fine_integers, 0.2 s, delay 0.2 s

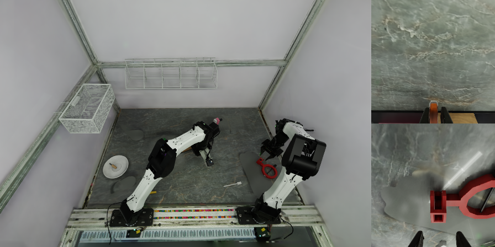R 289 -417 73, -15 21 -97, -81 -58 0, 35. L 314 -41 68, 3 0 -100, -39 92 -1, 13. Camera -114 58 871, 64 -2 -77, -2 -100 1
28940,-41678,7311,-26685,13702,3525,3519,31401,-4114,6808,-6216,30467,-45,1263

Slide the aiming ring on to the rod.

28938,-41682,7297,-26685,13701,3526,3493,31130,-4028,9430,-6223,30534,108,1278
